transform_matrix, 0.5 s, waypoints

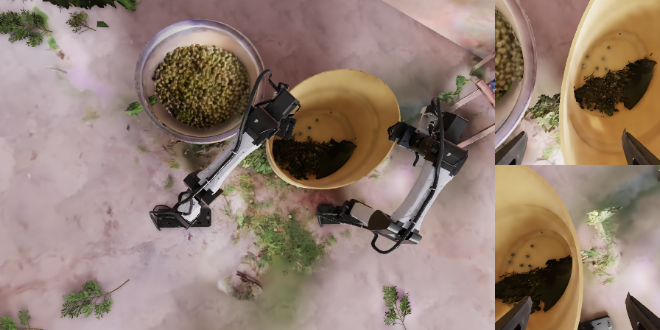R 251 -408 302, 44 -6 -90, -35 -93 -12, 89. L 295 10 291, 29 -31 -91, -37 -91 20, 89. Camera 5 202 1283, 15 -10 -98, -2 -99 10
right matrix: 0.824 -0.354 0.442 0.251 -0.368 -0.928 -0.055 -0.408 0.430 -0.117 -0.895 0.302; gripper: 0.089
left matrix: 0.883 -0.373 0.286 0.295 -0.281 -0.907 -0.315 0.010 0.377 0.198 -0.905 0.291; gripper: 0.089

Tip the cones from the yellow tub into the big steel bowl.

right matrix: 0.871 -0.388 0.301 0.261 -0.409 -0.912 0.008 -0.401 0.272 -0.130 -0.953 0.249; gripper: 0.060
left matrix: 0.907 -0.371 0.198 0.304 -0.327 -0.918 -0.223 0.006 0.264 0.138 -0.955 0.247; gripper: 0.059
